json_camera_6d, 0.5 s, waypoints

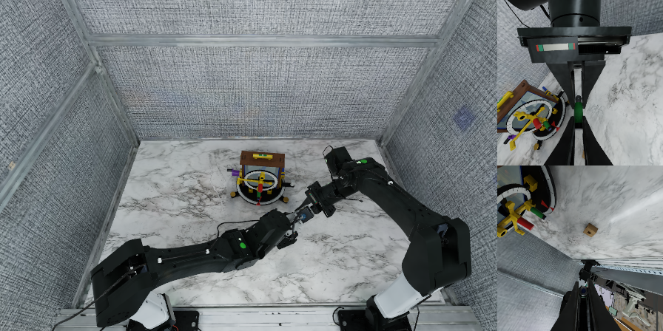R 159 138 801, -69 52 50, 52 84 -14, 12. L 127 154 776, 58 -25 78, 54 83 -14, 12. Camera 885, 0 -63 -78
{"right": {"position": [0.159, 0.138, 0.801], "rotation": [0.496, -0.163, 0.853, 0.522, 0.841, -0.142], "gripper": 0.012}, "left": {"position": [0.127, 0.154, 0.776], "rotation": [0.612, -0.498, -0.614, 0.539, 0.831, -0.137], "gripper": 0.012}}

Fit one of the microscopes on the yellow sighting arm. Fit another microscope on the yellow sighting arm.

{"right": {"position": [0.158, 0.137, 0.801], "rotation": [0.494, -0.167, 0.853, 0.521, 0.843, -0.137], "gripper": 0.000}, "left": {"position": [0.129, 0.153, 0.776], "rotation": [0.606, -0.496, -0.622, 0.542, 0.830, -0.134], "gripper": 0.000}}
